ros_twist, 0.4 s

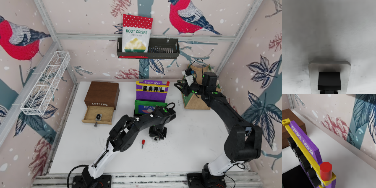R 466 -175 286, 64 70 -32, 74 -67 -1, 29. L 236 -52 31, -14 5 -99, -24 -97 -1, 40. Camera -128 72 919, 63 -3 -78, -2 -100 2

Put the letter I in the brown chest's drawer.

right_twist: {linear: {x: 0.004, y: 0.000, z: -0.006}, angular: {x: 0.00, y: 0.01, z: 0.00}}
right_gripper: {position: 0.030}
left_twist: {linear: {x: 0.003, y: -0.001, z: 0.004}, angular: {x: 0.00, y: 0.00, z: 0.00}}
left_gripper: {position: 0.040}
